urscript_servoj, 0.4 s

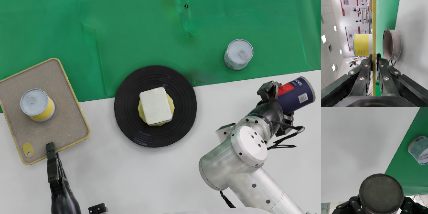R joints 23 9 -124 97 147 95 -163, 376 -320 147, 38 -57 -73, 92 30 25, 73. L joints -8 -7 121 -18 -43 -77 3, 335 298 86, 97 18 -13, -13 -3 -99, 7. Camera 197 23 1196, 19 -2 -98, -13 -99 0
servoj([0.4004, 0.1557, -2.1678, 1.6999, 2.5646, 1.6523, -2.8526]) # right
rq_move(99) # right
servoj([-0.1313, -0.1283, 2.1046, -0.3110, -0.7534, -1.3506, 0.0581]) # left
rq_move(240) # left

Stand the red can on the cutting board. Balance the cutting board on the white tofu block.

servoj([0.4025, 0.1563, -2.1692, 1.7040, 2.5557, 1.6530, -2.8494]) # right
rq_move(133) # right
servoj([-0.1244, -0.1321, 2.1019, -0.3291, -0.7506, -1.4166, 0.0621]) # left
rq_move(254) # left
